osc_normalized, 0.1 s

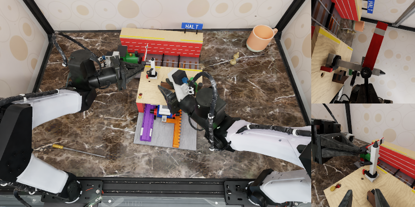R 319 -10 172, 73 65 -19, 67 -74 1, 33. L 382 78 183, 38 -91 -15, 24 -6 97, 5. Camera -3 5 702, 43 3 -90, 1 -100 -3

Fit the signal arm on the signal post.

[0.000, 0.000, 0.000, 0.000, 0.000, 0.000, 0.27, 0.000, 0.000, 0.002, 0.000, 0.000, 0.000, 0.99]
